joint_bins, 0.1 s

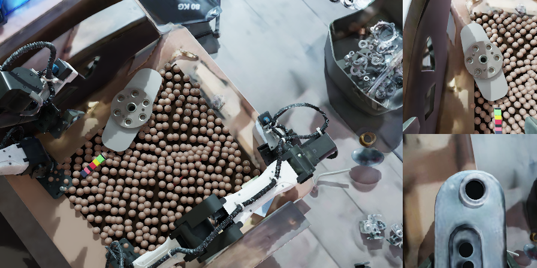R joints -9 132 107 -53 -29 -83, 498 -199 57, 26 44 -86, 95 -26 16, 54. L joints -13 49 74 -81 -8 -11, 178 179 277, 56 0 -83, 0 -100 0, 93. Camera 214 -218 1123, 15 16 -98, 72 -69 0

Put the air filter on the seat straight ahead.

130 116 121 125 129 134 81 128 128 128 128 128 128 255
